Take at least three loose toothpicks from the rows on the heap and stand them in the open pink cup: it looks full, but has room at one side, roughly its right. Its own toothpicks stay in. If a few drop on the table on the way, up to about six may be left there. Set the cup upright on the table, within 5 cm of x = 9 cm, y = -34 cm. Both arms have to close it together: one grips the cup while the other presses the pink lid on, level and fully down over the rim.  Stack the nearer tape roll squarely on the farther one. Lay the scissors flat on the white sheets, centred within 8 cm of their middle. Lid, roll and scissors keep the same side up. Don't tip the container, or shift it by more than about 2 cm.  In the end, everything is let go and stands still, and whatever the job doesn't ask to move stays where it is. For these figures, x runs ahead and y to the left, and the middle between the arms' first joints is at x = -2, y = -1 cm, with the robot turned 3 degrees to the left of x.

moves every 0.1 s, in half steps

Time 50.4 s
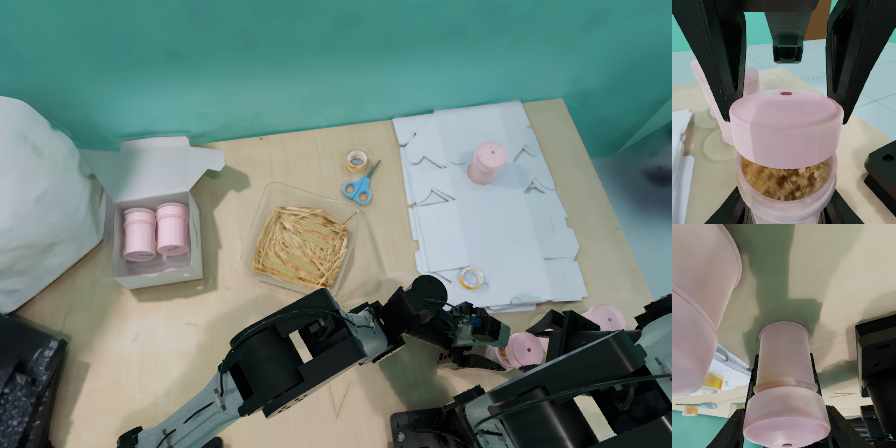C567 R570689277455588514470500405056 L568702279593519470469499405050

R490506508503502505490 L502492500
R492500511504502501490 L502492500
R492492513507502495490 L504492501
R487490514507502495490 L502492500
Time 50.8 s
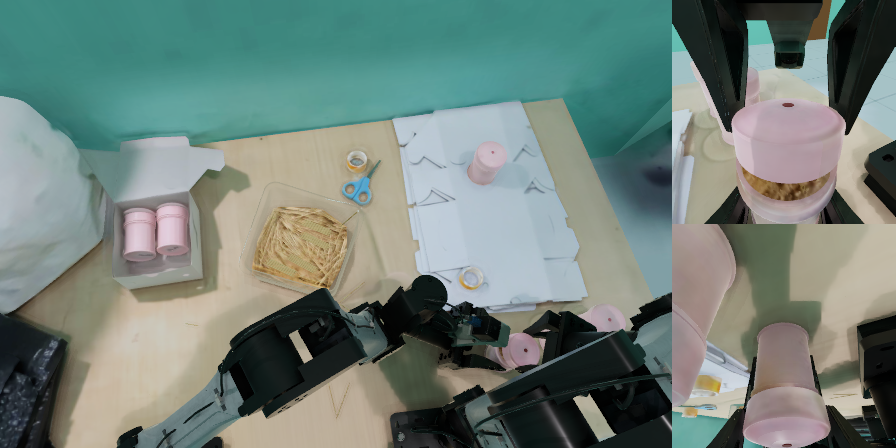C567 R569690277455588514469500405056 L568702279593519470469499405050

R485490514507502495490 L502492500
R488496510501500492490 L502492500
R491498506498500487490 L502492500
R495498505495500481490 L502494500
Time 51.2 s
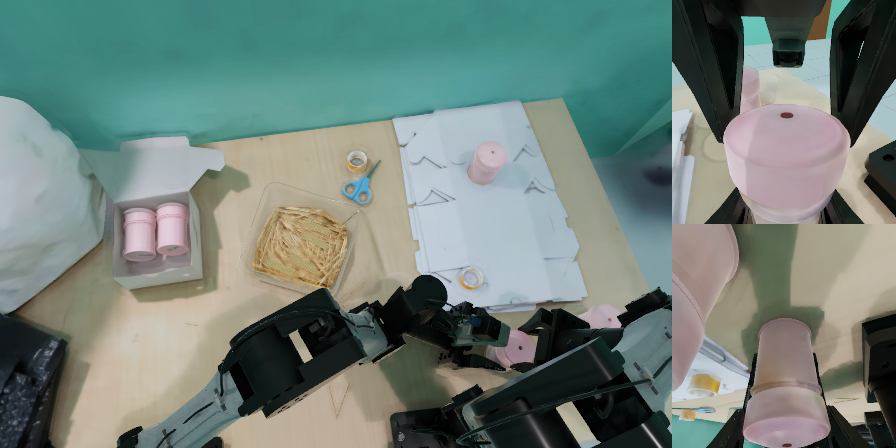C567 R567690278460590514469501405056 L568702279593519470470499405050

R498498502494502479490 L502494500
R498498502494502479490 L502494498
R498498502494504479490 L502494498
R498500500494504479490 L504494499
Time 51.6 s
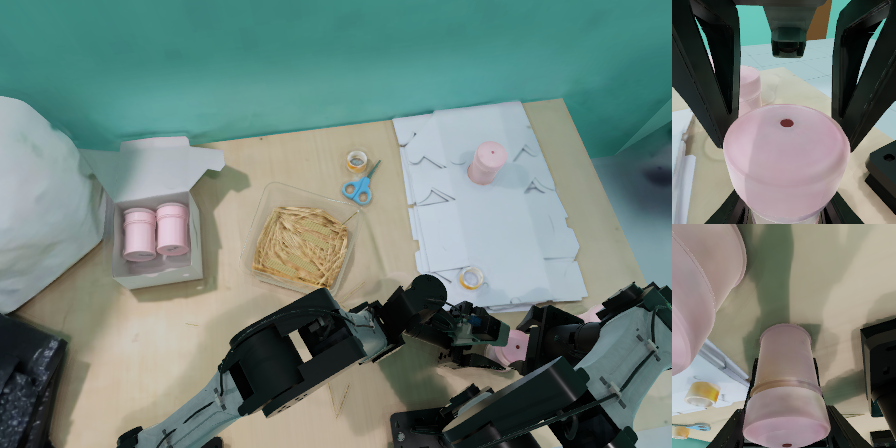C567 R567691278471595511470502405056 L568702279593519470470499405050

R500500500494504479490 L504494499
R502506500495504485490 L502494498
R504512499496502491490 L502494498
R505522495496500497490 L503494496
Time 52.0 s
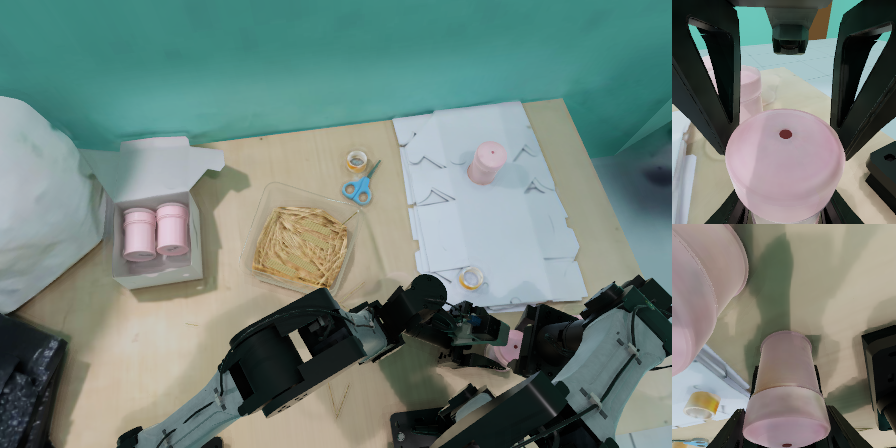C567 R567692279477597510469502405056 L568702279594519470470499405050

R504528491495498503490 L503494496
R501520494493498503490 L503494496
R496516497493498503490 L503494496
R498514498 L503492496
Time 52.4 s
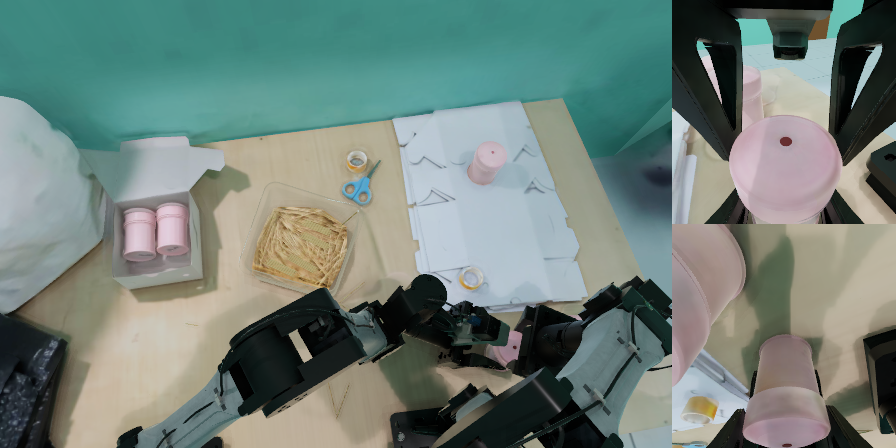C567 R567693279477597509468502405056 L568702279594519470470500405050

R499514496 L503494496
R499514496 L503494496
R499514496 L503494496
R499514496 L503494496
R499514496 L503494496
R499514496 L502494498
R499514496 L502494498
R499514496 L502494498
R499514496 L502494498
R499514496 L502494500
R499514496 L502494500
R499514496 L502494500
R499514496496498501523 L502494498500500498532
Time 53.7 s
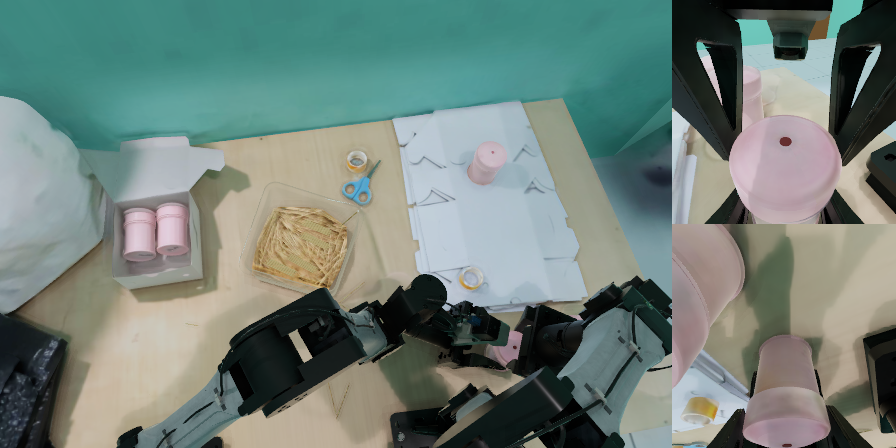C567 R567694279477597509468501405060 L568702279594519470470500405056

R499514496496498501523 L502494498500500498532
R497510495496498501514 L502498500500500500518
hold
hold
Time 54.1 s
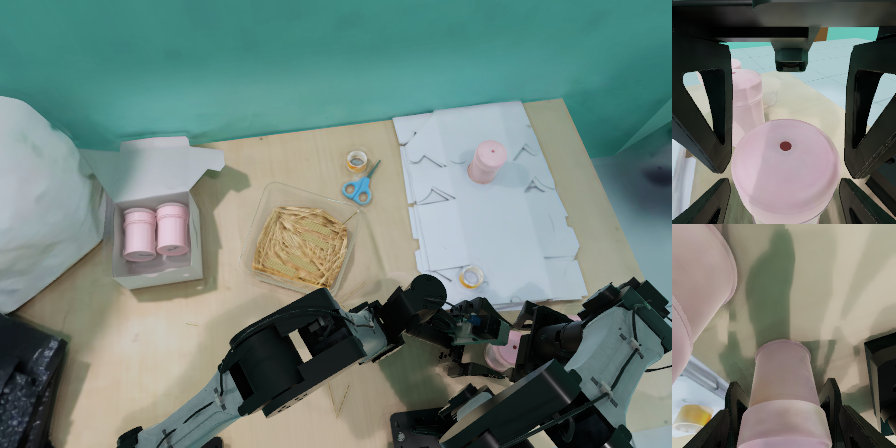C567 R567695278475597508468499405077 L569701279594518470470500405081

hold
R510488502503498494500 L502486500
R519478508506496489500 L504472503503500496500
R524446504508496489500 L497454506
R528416503508496487500 L488438508505500495500
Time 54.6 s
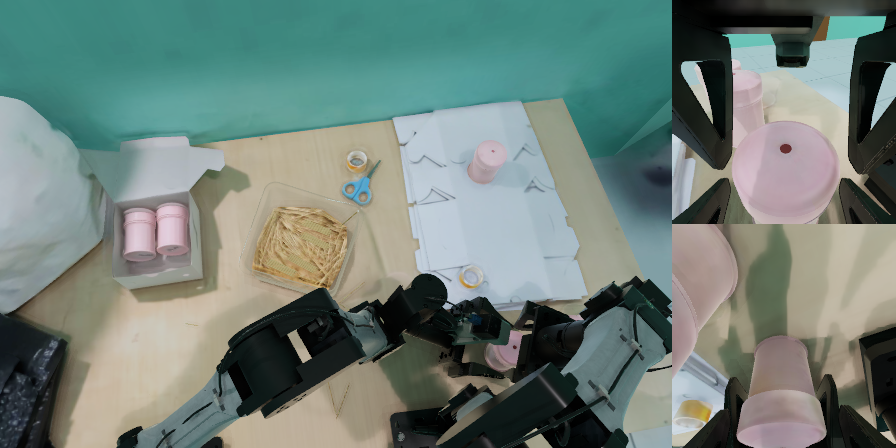C567 R567692278476597507469499405077 L569699279594518470470500405081

R534398504509496485500 L480426511504496499500
R534398504509496485500 L470430517506492503500
R535410541504478491500 L460430519506484511500
R539420578501460494500 L455426522509478516500
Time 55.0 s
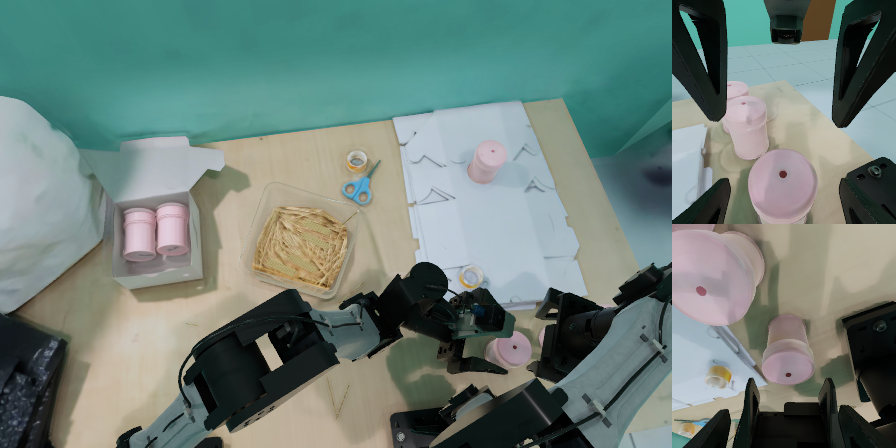C567 R571677281478597507474501403077 L565688280594523473473497404081

R528438623501444494500 L451414536511470516500
R514452647501438494500 L448406554516466515500
R490464657503440492500 L431418591512458514500
R475472658503446492500 L417432619510452512500
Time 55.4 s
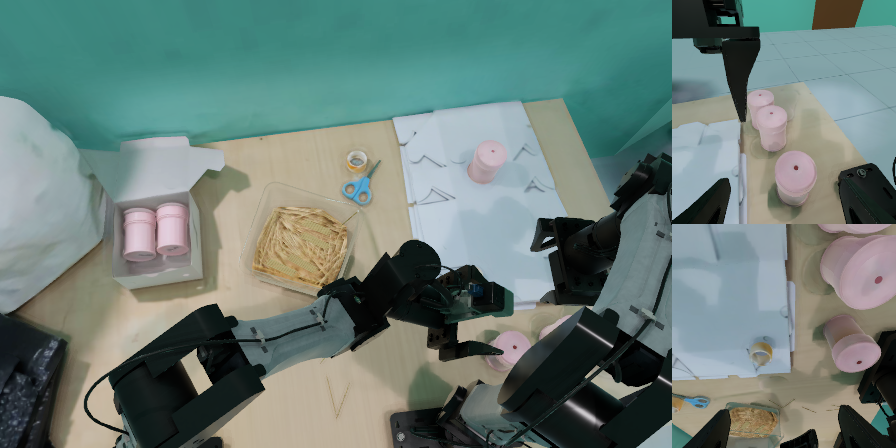C567 R572671305478598499508501400077 L556671288594531488488498401081

R450482650503448492500 L401446630504448513500
R437490647503450492500 L394452625497446514500
R416498635503450492500 L384450611498448512500
R406504627505452493500 L378446602498450512500
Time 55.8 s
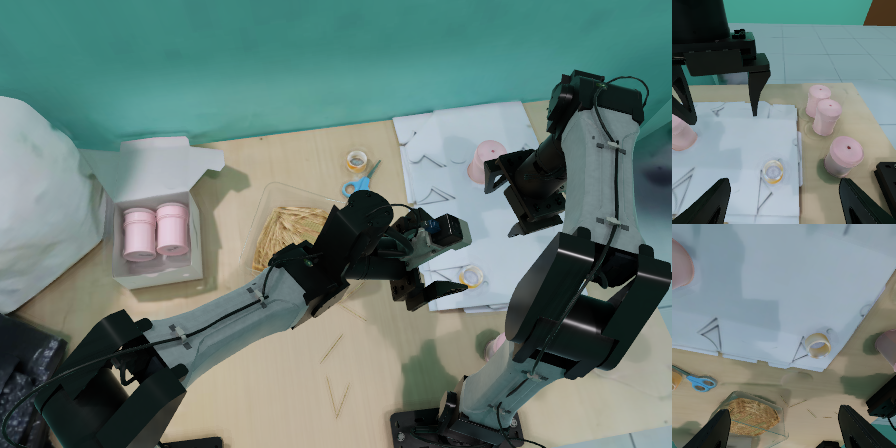C567 R561671327482598494536501407077 L542662306592537511512498401081

R392510613505454495500 L367450592498450512500
R384516603505456495500 L363452583498450512500
R374522587505458495500 L357454572498448512500
R366526577505458497500 L351458560496448511500
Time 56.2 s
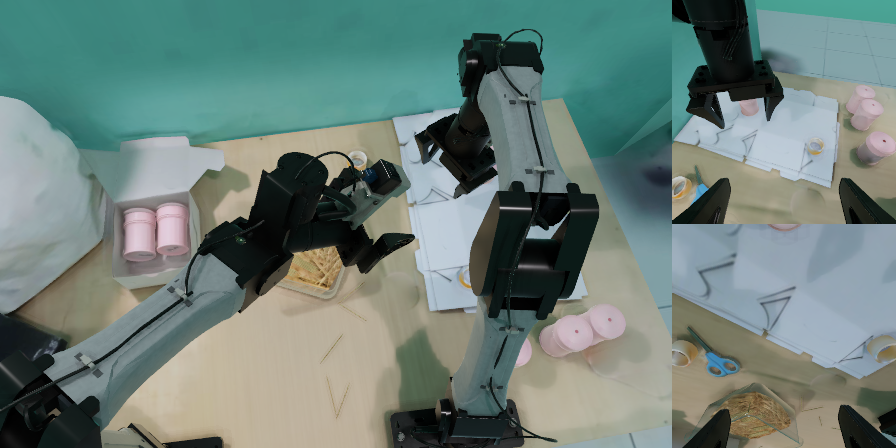C567 R537677346486599491563502422077 L517650320583543536541497409081

R359528562505460497500 L345462547496448511500
R354530553505460497500 L341468538496448513500
R367538541507464497500 L340474522494448513500
R379546537509470497500 L337476511494446513500
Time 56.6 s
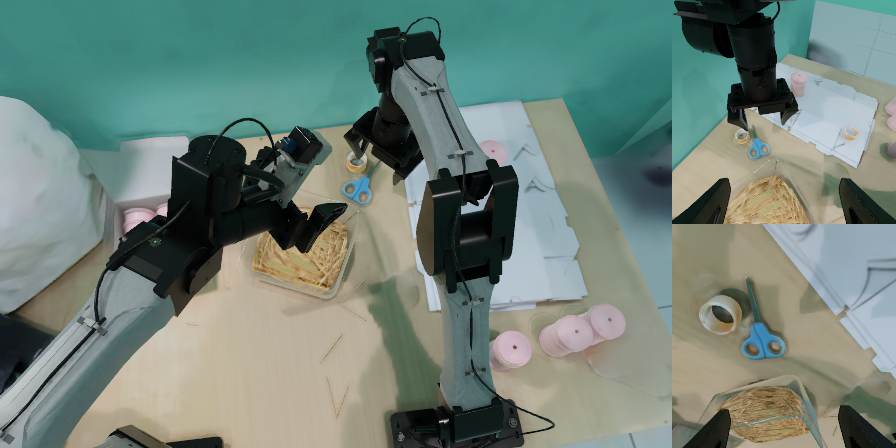C567 R515683353489599489578502438077 L494643325570548553561497421081

R430558516503482496500 L338480497494446513500
R471566501497492495500 L336484484493444515500
R499546492494498497500 L339490469491444515500
R510528492494500497500 L341494459489444514500
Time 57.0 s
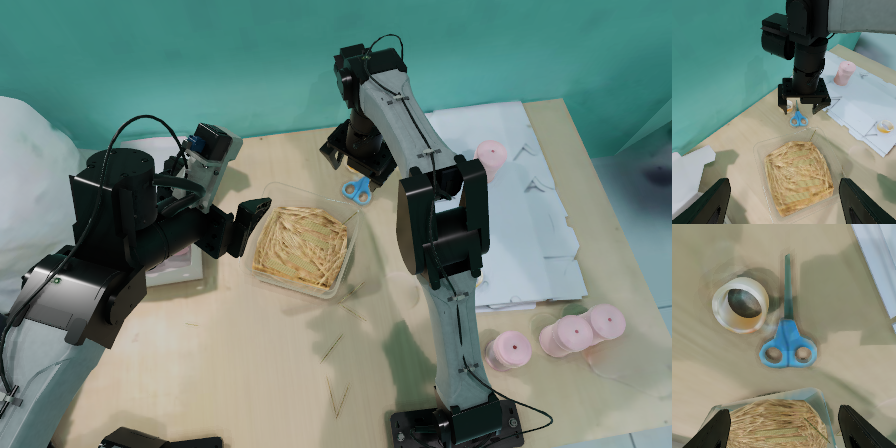C567 R506692353491599488583501445077 L465636320547555569583499444081

R508512499 L346500444489444514500
R506506501 L351502434489444514500
R506506503 L362506420489442514500
R508506503 L368512409489442514500
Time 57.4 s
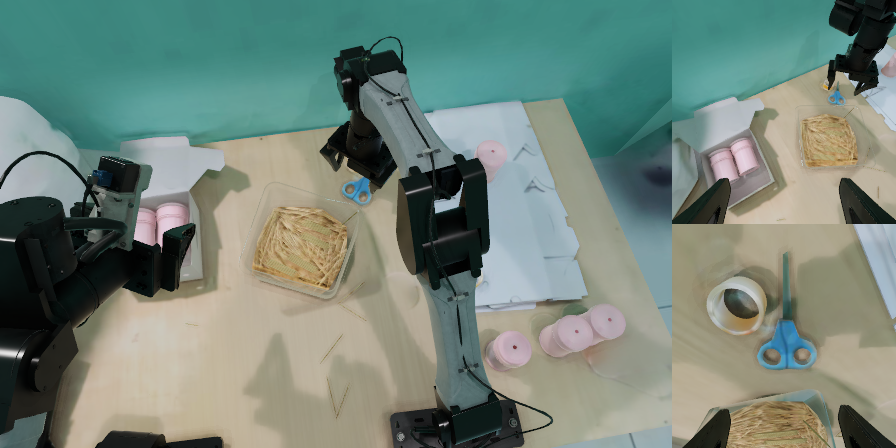C567 R506693353492599488583500445077 L441633307522561576596502471081

R506506503 L393516418490450512500
R506506503 L413520429490458510500
R506504503 L448526462490474510500
R508506503 L468524486490488510500
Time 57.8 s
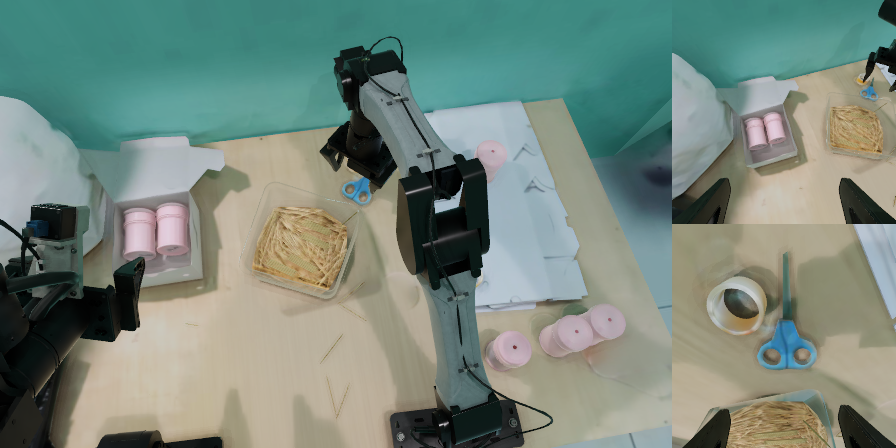C567 R506693353492599488583500445077 L430631295505561579599506489081

R508504503 L486528499489496506500
R506504503 L494528501489500502500
R506506503 L494530511489502502500
R506504503 L492536521487500504500
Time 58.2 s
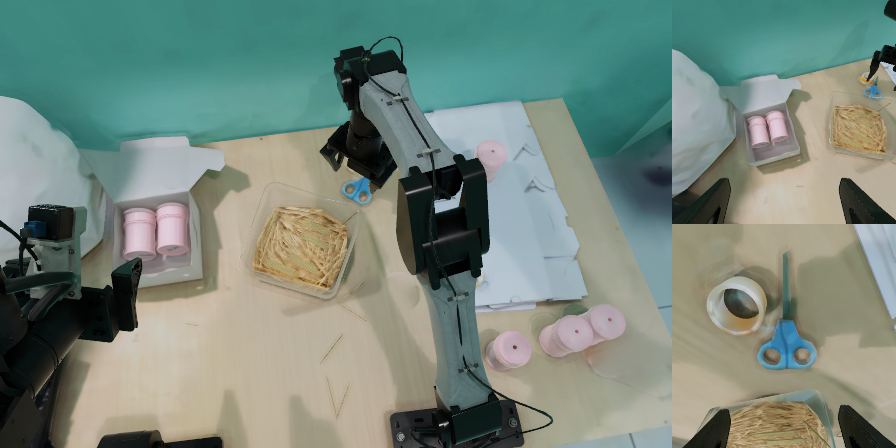C567 R506693353492599488583500445077 L429632295504561579599507490081

R506504503 L494536519487500504500
R508504503 L496532513487500502500
R508504503 L495526507491500503500
R506504503 L495524505491500503500
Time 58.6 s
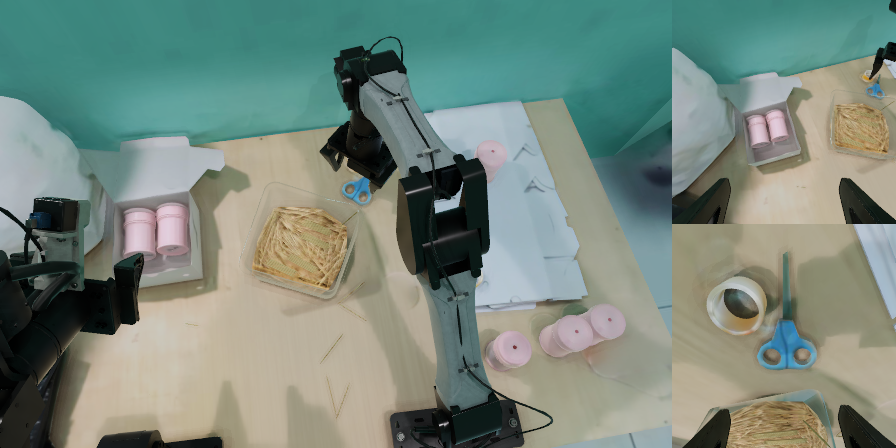C567 R506693353492599488583500445077 L429633297504563578599506490081

R506504503 L495524505491500503500
R506504503 L495524505491500503500
R508504503 L497524506491500503500
R508504503 L497524504491500503500
R506504503 L495524505491500503500
R504504503 L495524505491500503500
R504504501 L495524505491500503500
R502504500 L497524504491500503500
R502504500 L497524504491500503500
R502504500 L495524505491500503500
R502504500 L495524505491500503500
R502504500 L495524505491500503500
L495524503491500503500
L497524504491500503500
L497524506491500503500
L495524505491500503500
L495524505491500503500
L495524503491500503500
R509514504500498500512 L495524503491500503500
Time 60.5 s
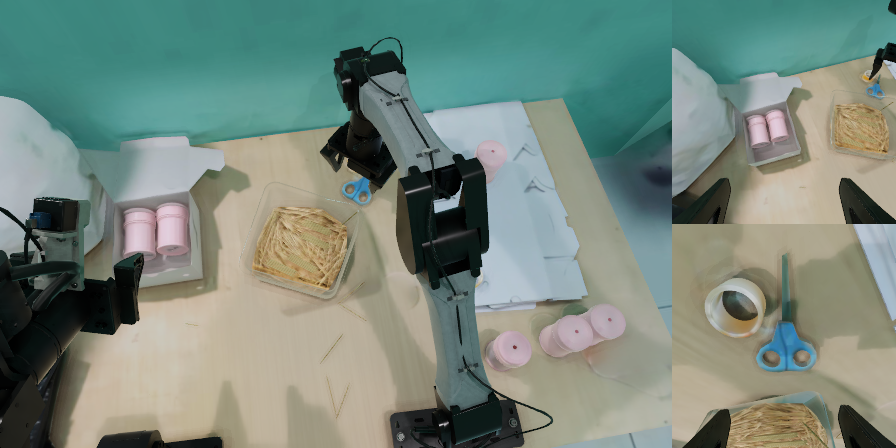C567 R506694353492599488583500445080 L429633297504563578599506490081

R519526506500494500512 L497524506491500503500
R522536504498494500506 L497524506491500503500
R520538502498494500500 L495524503491500503500
R503534496498492500500 L495524505491500503500
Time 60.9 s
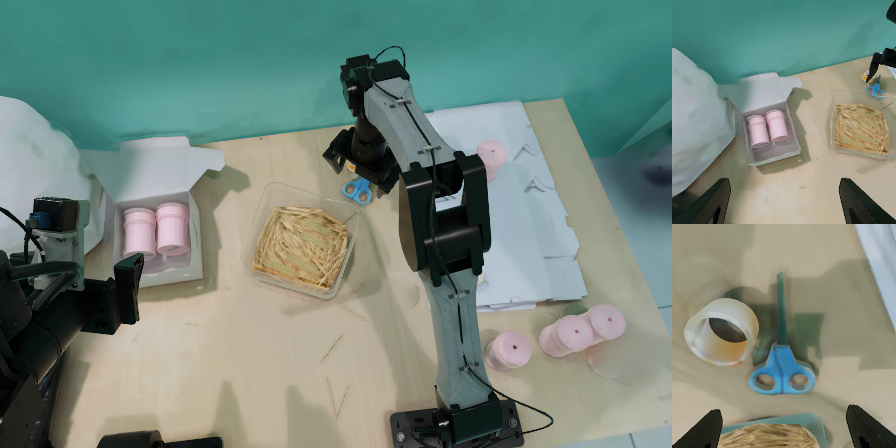C567 R508700354492599488584500446089 L429633297504563578599506490081

R489532492498490500500 L495524505491500503500
R489528494500496500500 L495524505491500503500
R495526495498502500500 L497524504491500503500
R495520493 L497524504491500503500
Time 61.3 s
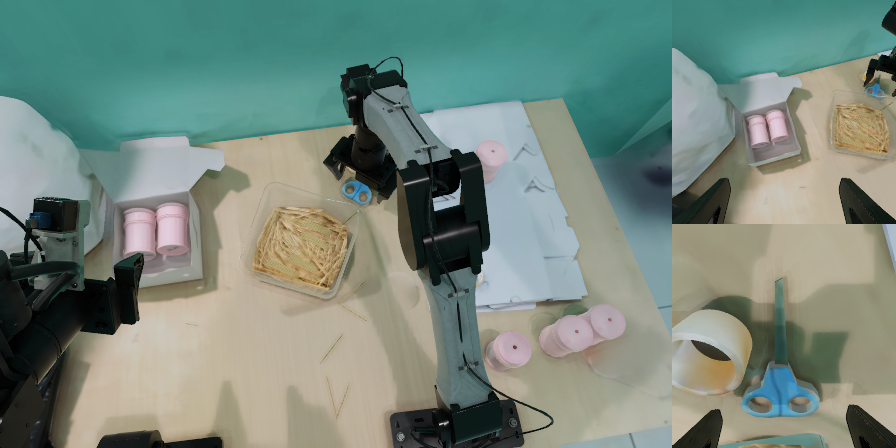C567 R508704354492599488585500447089 L429633297504563578599506490081

R494516497 L495524505491500503500
R494514497 L495524505491500503500
R494514497 L495524503491500503500
R495510495 L497524504491500503500
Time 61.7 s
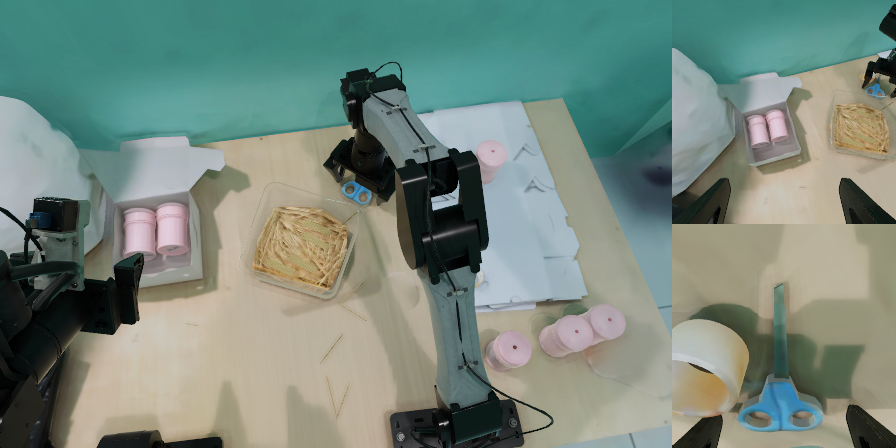C567 R508707354492599488585500447089 L429633297504563578599506490081

R495504495 L495524505491500503500
R494500497 L495524505491500503500
R494500497 L497524504491500503500
R494500497 L495524503491500503500
R494500497 L495524505491500503500
R494500497 L495524505491502503500
R494500497 L497524504491502503500
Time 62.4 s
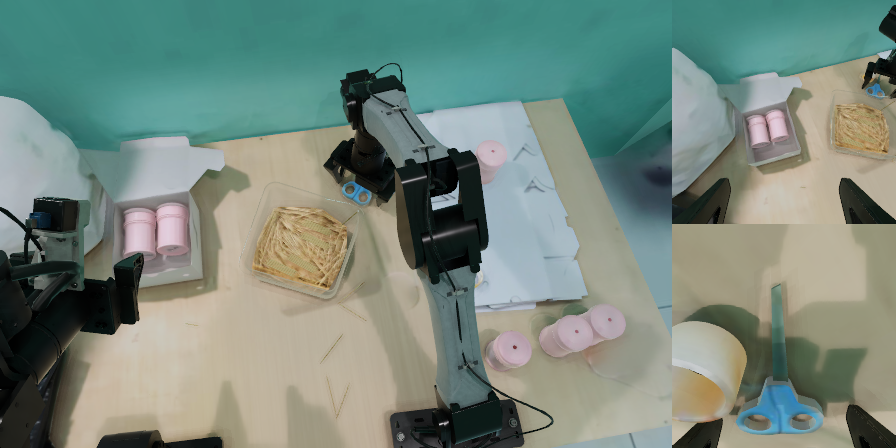C567 R508707354492599487584500446089 L429633297504563578599506490081

R494500497 L497522504491500503500
R494500497 L497524504491500503500
R494500497 L497522504491500503500
R494500497 L495522505491500503500
R496500497 L495522505491500503500
R496500497 L495522503491500503500
R496500497 L497522504491500503500
R496500497 L497522504493500503500
R496500497 L495522503493500503500
R496500497 L495522503491500503500
R496500497 L495522503491500503500
R496500497 L497522504493500503500
L497522504493500503500
L495522503491500503500
L495522503491500503500
R498500498500500500495 L495522503493500503500
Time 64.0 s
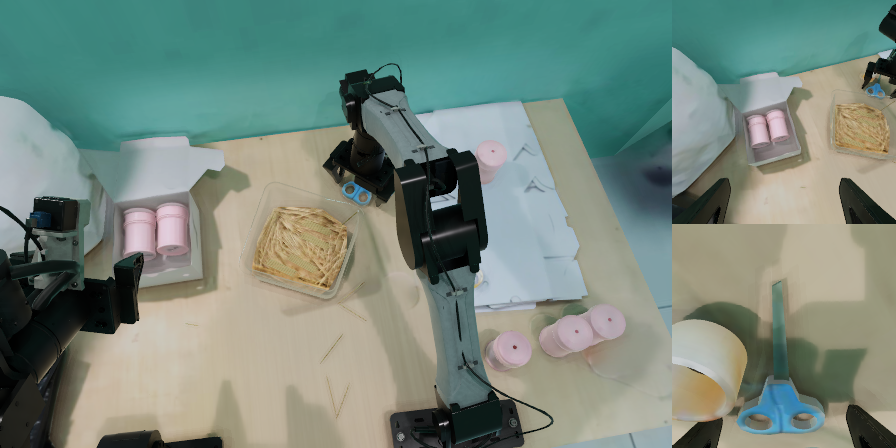C567 R508707354493599487584499446088 L429633297504563578599506490081

R498500498500500500495 L497522504491500503500
R498500498500500500492 L497522504491500503500
R498500498500500500492 L495522503491500503500
R500500498500500500492 L495522503493500503500
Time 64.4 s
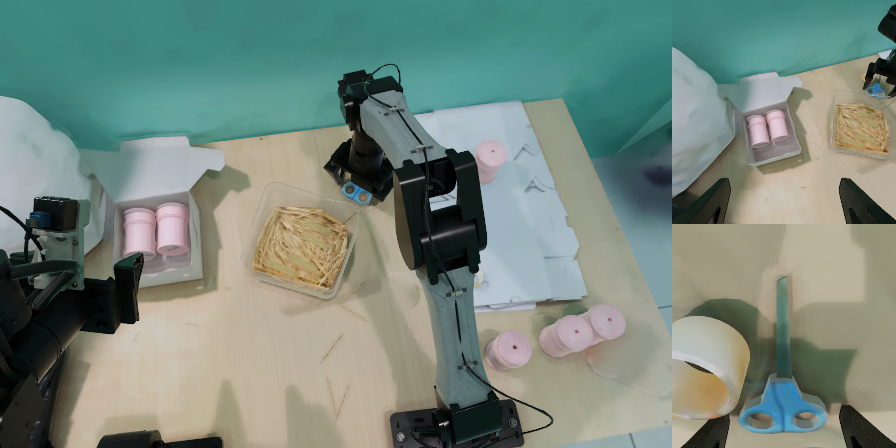C567 R507707354493599488584499446078 L429633297504563578599506490081

R502500498500500500492 L495522503493500503500
R502500498500500500492 L497522504491500503500
R502500498500500500492 L497522504491500503500
R502500498500500500492 L495522503491500503500
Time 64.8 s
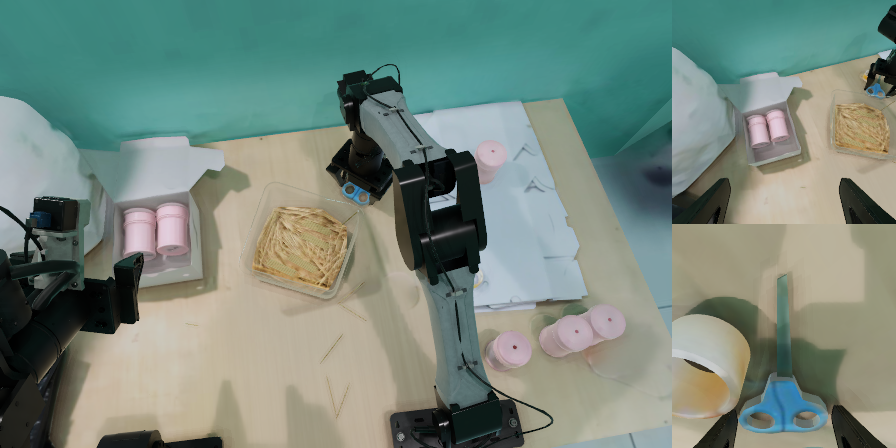C567 R507707354493599488584499446067 L429633297504563578599506490081

R502500500500500500492 L495522503493500503500
R502500500500500500492 L495522503493500503500
R502500500500500500492 L497522504491500503500
R502500500500500500492 L497522504491500503500
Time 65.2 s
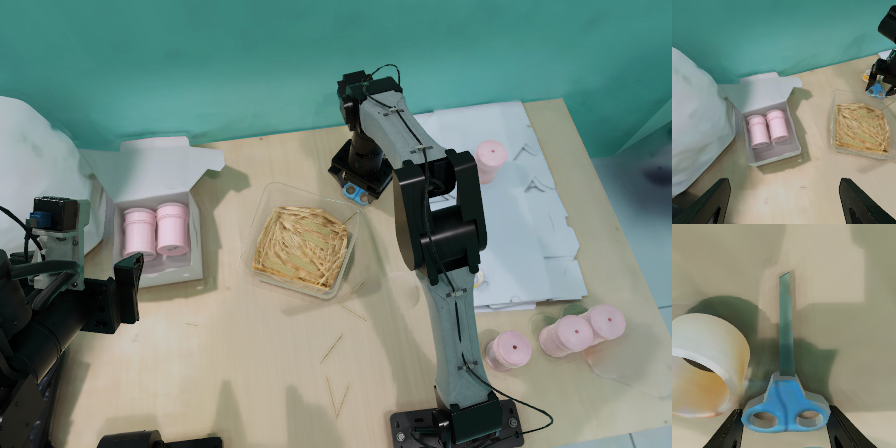C567 R507707354493599488584499446059 L429633297504563578599506490081

R502500500500500500495 L495522503491500503500
R502500500500500500495 L495522503493500503500
R500480510504500503506 L495522503493500503500
R497458518509500504500 L497522504491500503500
R496434520511500504500 L497522504491500503500
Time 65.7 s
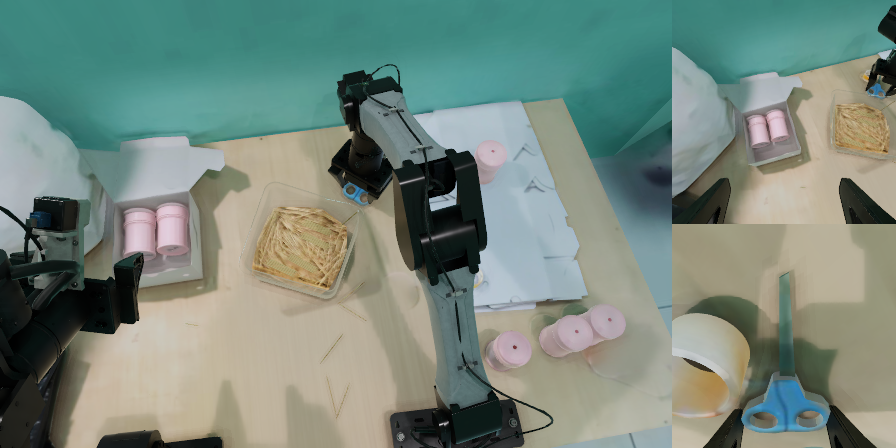C567 R507707353493599487584499446059 L429633297504563578599506490081

R496410522513500504500 L497522504491500503500
R505384527517504505500 L495522503493500503500
R514368533519506506500 L495522503493500503500
R552368518515522507500 L495522503491500503500
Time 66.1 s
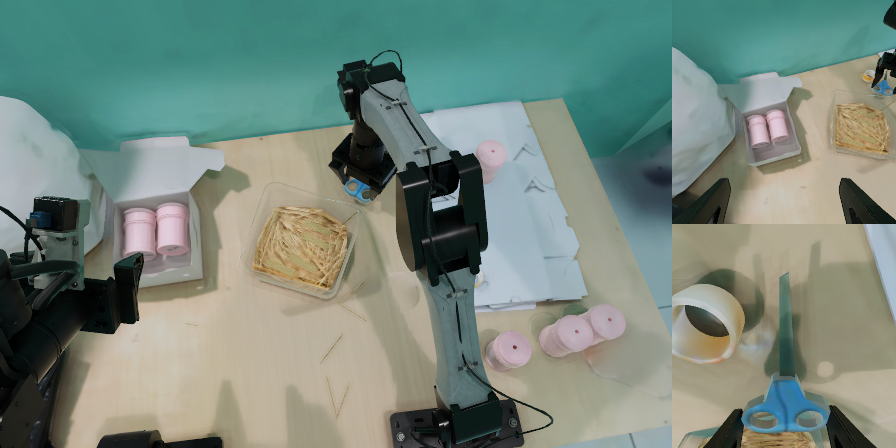C567 R508700352494598484584496446059 L429633297504563578599506490081

R587376502513538508500 L495522503491500503500
R622380488511552508500 L497522504493500503500
R639386474509560506500 L497522504493500503500
R635392463509562506500 L495522503491500503500
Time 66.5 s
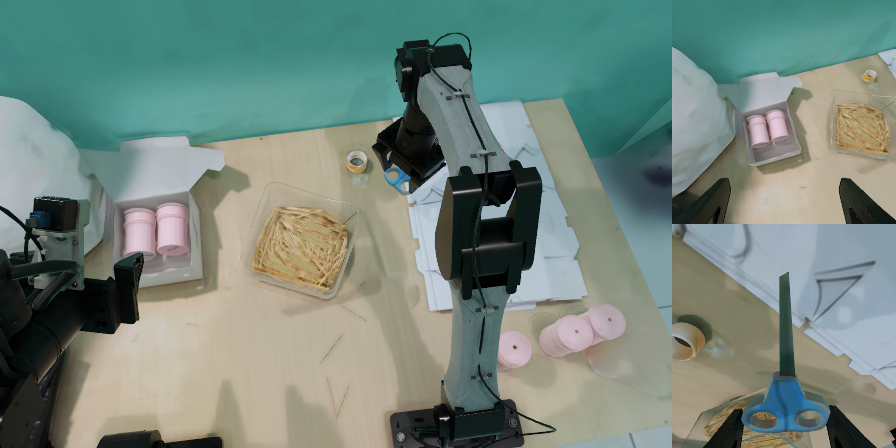C567 R527684348490599487568498427059 L429633297504563578599506490081

R627396452509562504500 L495522503491500503500
R621422447511564504500 L495522503491500503500
R619446446516566503500 L497522504491500503500
R588518465512550500500 L497522504493500503500
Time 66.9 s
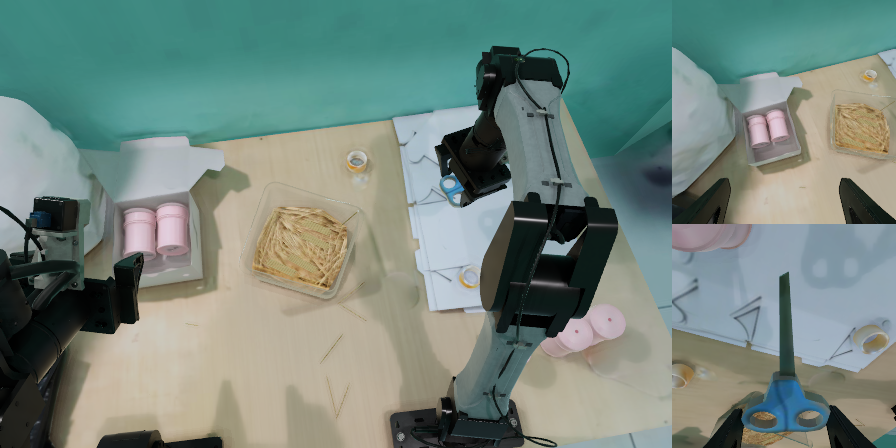C567 R548677339487599494540500408059 L429633297504563578599506490081

R553576485511530498500 L497522504491500503500
R521612487498514500500 L495522503491500503500
R508616481492508501500 L495522503493500503500
R501588494494504501500 L495522503493500503500
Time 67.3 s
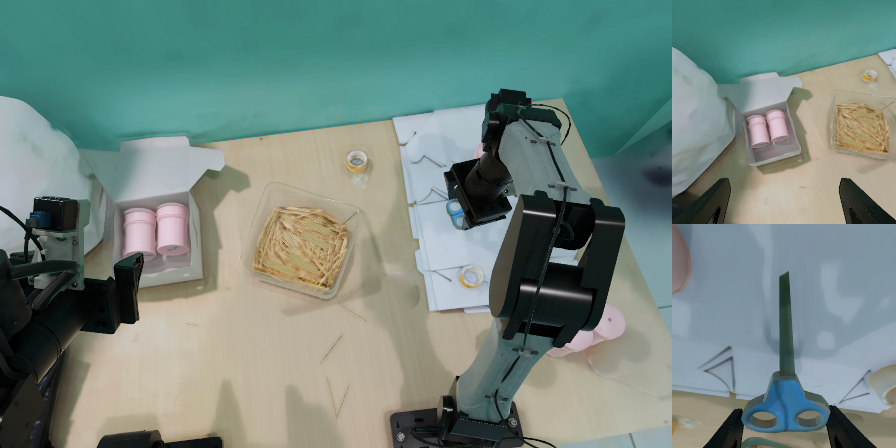C567 R551696337486599495532500405059 L429633297504563578599506490081

R494564497496500501500 L497522504491500503500
R503532505500502500500 L497522504491500503500
R513516508502504500500 L495522503491500503500
R506512509 L495522503491500503500
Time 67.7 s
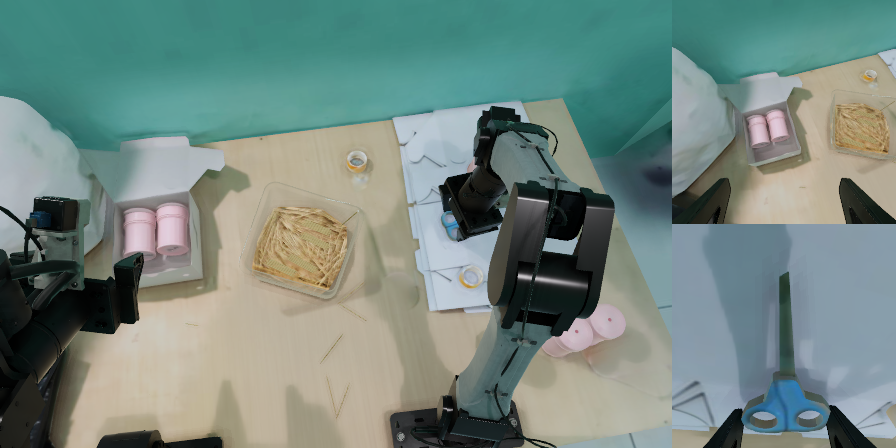C567 R551704336486599493532498405059 L429633297504563578599506490081

R499512508502500500500 L495522503493500503500
R501506508 L497522504491500503500
R501500508 L497522504491500503500
R501500508 L495522503491500503500
R501498508 L495522503493500503500
R501498508 L495522503493500503500
R501498508 L497522504491500503500
R501498508 L497522504491500503500
R501498508 L495522503491500503500
R501498508 L495522503493500503500
R501498508 L495522503493500503500
R501498508 L497522504491500503500
R501498508 L497522504491500503500
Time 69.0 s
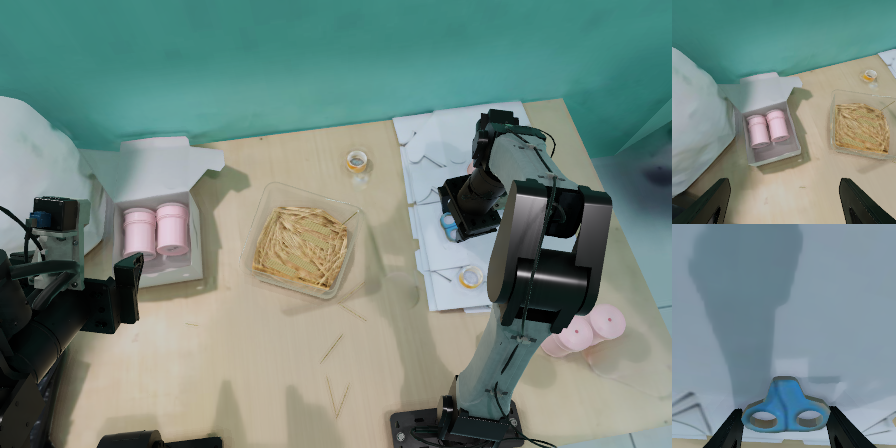C567 R551705336486599493532498405059 L429633297504563578599506490081

R501496506 L497522504491500503500
R501496506 L495522503493500503500
R501496506 L495522503491500503500
R501496506504500499531 L495522503491500503500
R501496506504500499531 L497522504491500503500
R501498506502500500517 L497522504493500503500
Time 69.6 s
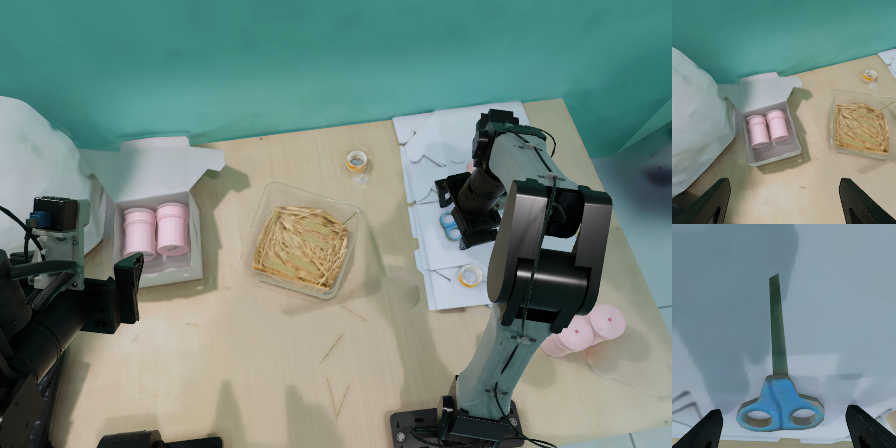C567 R551705336487599493532497405088 L429633297504563578599506490081

R501498508 L495522503493500503500
R501498506 L495522503491500503500
R501496506 L495522503491500503500
R503478517508500499500 L497522504491500503500
R505460527514500499500 L497522504491500503500
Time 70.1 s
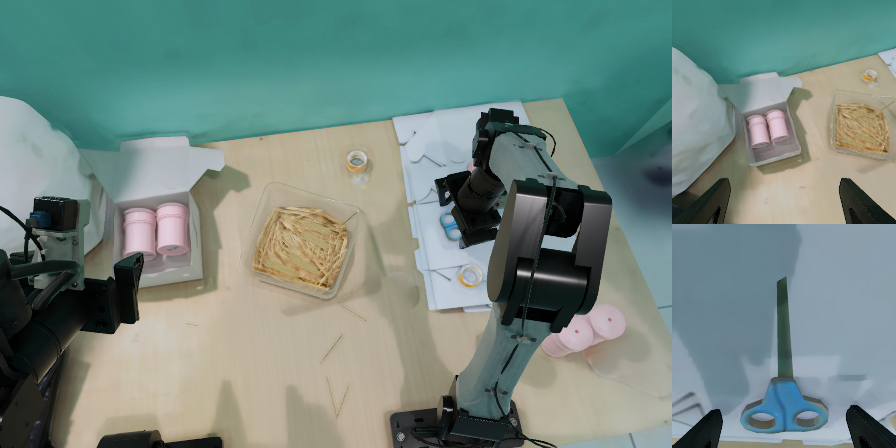C567 R551705337487599494532498405089 L429633297504563578599506490081

R504430525514500499500 L495522503491500503500
R503402517513500498500 L495522503493500503500
R500394480510500488500 L495522503493500503500
R499396451510500477500 L497522504491500503500
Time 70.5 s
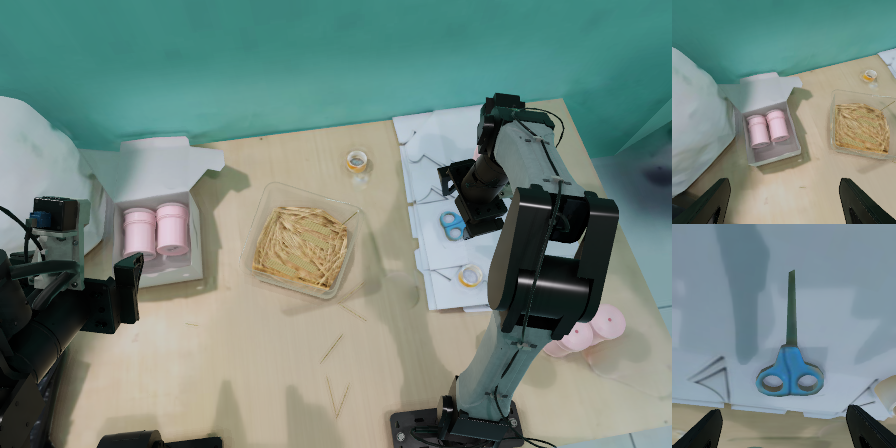C567 R550695337488599496533500406089 L429633297504563578599506490081

R506412412517500452500 L497522504491500503500
R522434380523502429500 L495522503491500503500
R542460371529508420500 L495522503493500503500
R561474379535512417500 L495522503493500503500
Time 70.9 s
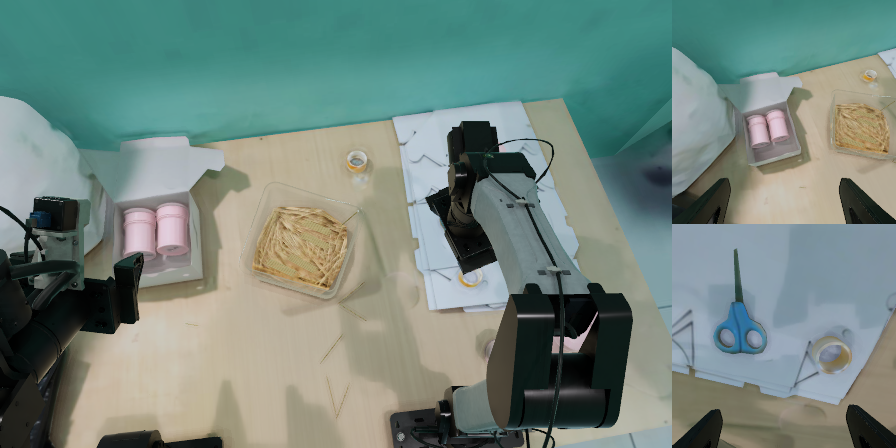C567 R549686319516598509537502407089 L429633297504563578599506490081

R562502418526516438500 L497522504491500503500
R551522452516514458500 L497522504491500503500
R538518479507512473500 L497522504491500503500
R528506481503508482500 L495522503493500503500
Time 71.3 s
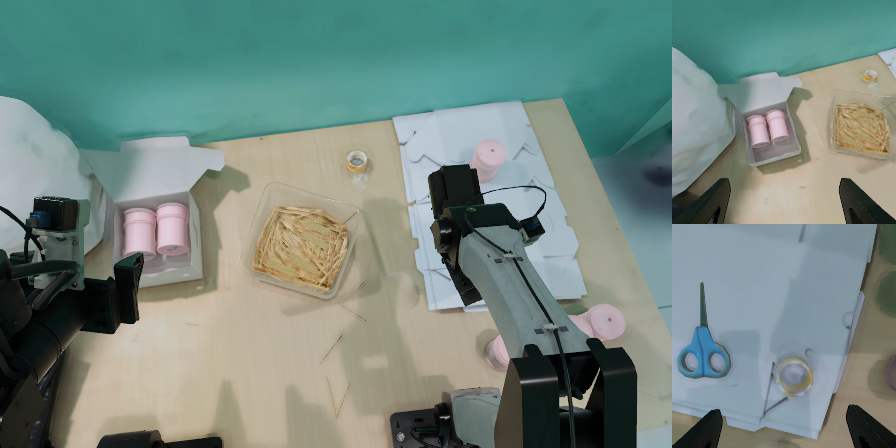C567 R553690313534593515534503406089 L429633297504563578599506490081

R521494487504506489500 L495522503493500503500
R516496489502504490500 L495522503491500503500
R515504484497504491500 L497522504491500503500
R515512482494502491500 L497522504491500503500
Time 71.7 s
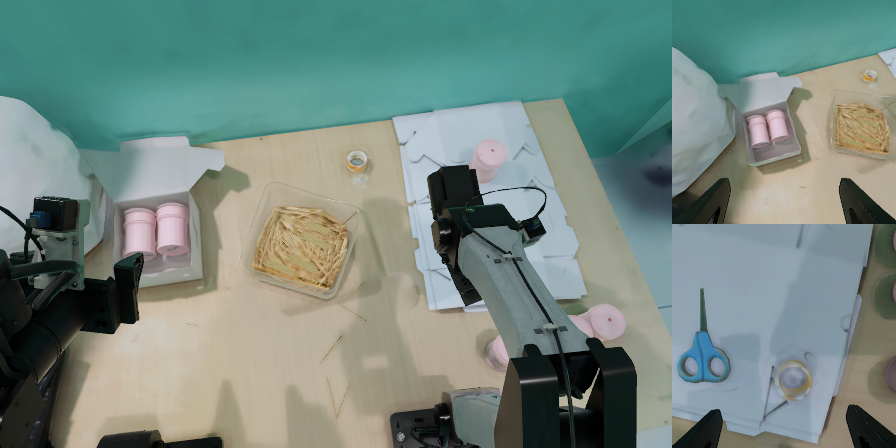C567 R554690313536592515533503406089 L429633297504563578599506490081

R515512484494502491500 L495522503491500503500
R515508484496502491500 L495522503493500503500
R515504486497502491500 L495522503493500503500
R515502486497502491500 L497522504491500503500
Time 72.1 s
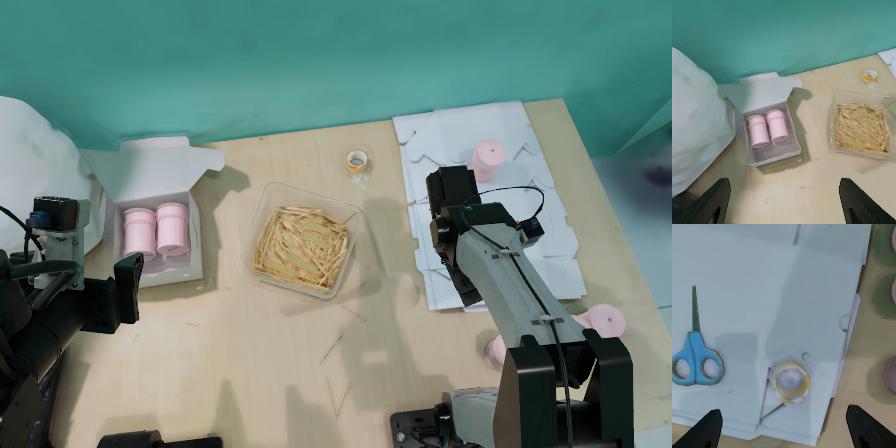C567 R554691312536592514533501405089 L429633297504563578599506490081

R513502486499502492500 L497522504491500503500
R513500486499502494500 L497522504491500503500
R513500486499502494500 L495522503493500503500
R512500488499502494500 L495522503493500503500
R512500488499502492500 L495522503491500503500
R512500488499502494500 L497522504491500503500
R514498488499502494500 L497522504491500503500
R514500488499502494500 L495522503491500503500
R513500486499502494500 L495522503493500503500
R512500488499502494500 L495522503493500503500
R512500488499502494500 L497522504491500503500
R515500486499502494500 L497522504491500503500
R515500486499502494500 L497522504491500503500
R512500488499502494500 L495522503493500503500
R513500486499502494500 L495522503493500503500
R514498488499502494500 L495520503493500503500
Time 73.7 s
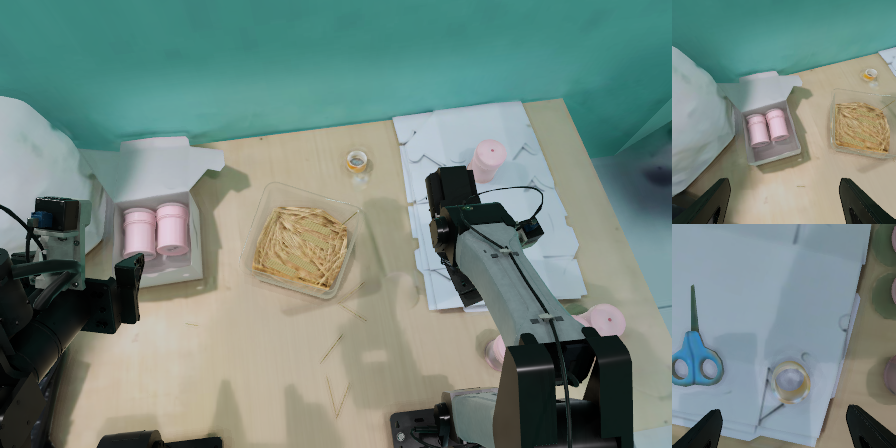C567 R554691312536592513533501406089 L429634297504563577599506490081

R514500488499502494500 L495518503493500503500
R512498488499502494500 L497518504493500503500
R512498488499502494500 L497518504493500503500
R514498488499502494500 L496516501493500503500
R514500488499502494500 L496516501493500503500
R512500488499502494500 L498516502495500503500
R512498488499502494500 L498516502495500503500
R515500486499502494500 L496516501495500503500
R514498488499502494500 L498516502495500503500
R513500486499502494500 L498516502
R512498488499502494500 L498516502
R515500486499502494500 L498516502
R514498488499502494500 L498516502
R512498488499502494500 L498512502
